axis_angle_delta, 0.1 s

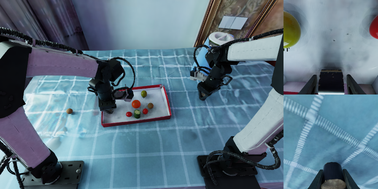R 305 -321 33, -2 0 -100, 50 -87 -2, 33. L 260 139 21, -1 0 -100, -99 -17 1, 51. Camera -73 9 551, 61 -3 -80, -4 -100 1

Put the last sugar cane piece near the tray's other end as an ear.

right position: -0.1 1.0 4.4; rotation: -0.01 -0.34 0.94 2.3; gripper: 2.9
left position: 0.0 0.1 2.9; rotation: -0.54 -0.84 0.00 0.3
